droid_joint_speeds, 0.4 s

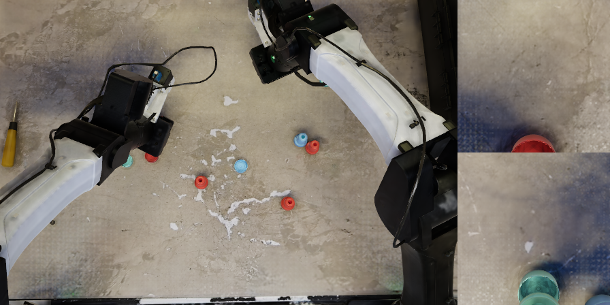R joints 24 135 115 -53 -1 0, 481 -84 46, 25 12 -96, 41 -91 -1, 16. L joints -23 104 58 -18 2 4, 373 142 25, 39 -21 -90, -47 -88 0, 43. Camera 155 11 752, 21 -1 -98, -2 -100 1

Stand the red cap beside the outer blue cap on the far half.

[0.00, 0.02, -0.08, 0.06, 0.01, 0.02, 0.98, 0.00, 0.00, 0.00, 0.01, 0.00, 0.00, 0.53]
